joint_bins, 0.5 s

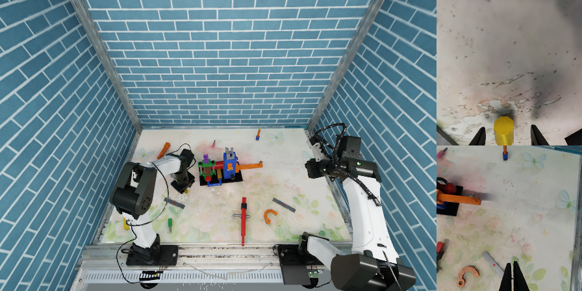R joints -15 62 68 -61 -18 -23, 274 -322 256, 60 15 -79, 23 -97 0, 0. L joints -18 104 62 -47 0 -67, 291 206 22, 0 -1 -100, 75 -66 1, 43. Camera -123 35 861, 64 0 -77, 0 -100 -1

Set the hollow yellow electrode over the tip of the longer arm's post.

128 128 128 128 128 128 0 128 128 128 128 128 128 120
